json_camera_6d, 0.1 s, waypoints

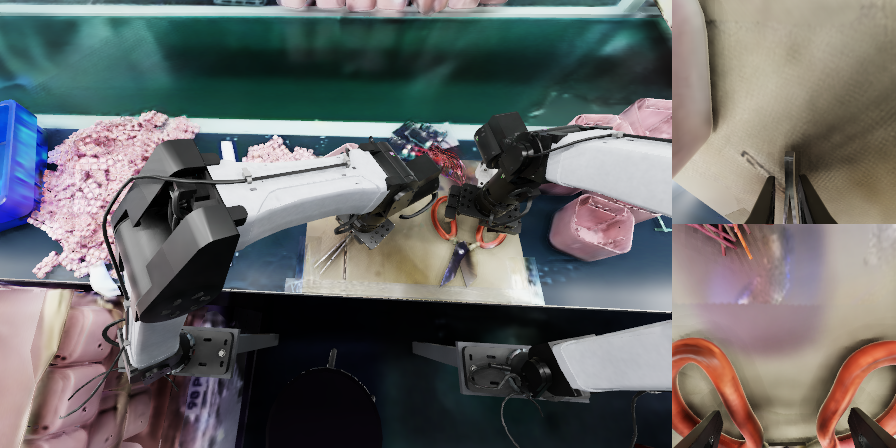R 281 -4 578, 3 37 93, 95 27 -14, 86. L 41 11 579, -12 24 96, 70 71 -10, 17. Camera 565, -3 -37 -93
{"right": {"position": [0.281, -0.004, 0.578], "rotation": [0.299, -0.891, 0.342, 0.954, 0.267, -0.139], "gripper": 0.086}, "left": {"position": [0.041, 0.011, 0.579], "rotation": [0.708, -0.659, 0.254, 0.697, 0.711, -0.096], "gripper": 0.017}}

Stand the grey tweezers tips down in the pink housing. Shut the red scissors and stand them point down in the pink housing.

{"right": {"position": [0.282, 0.003, 0.580], "rotation": [0.284, -0.893, 0.350, 0.958, 0.251, -0.138], "gripper": 0.085}, "left": {"position": [0.041, 0.012, 0.587], "rotation": [0.708, -0.658, 0.256, 0.697, 0.711, -0.098], "gripper": 0.017}}
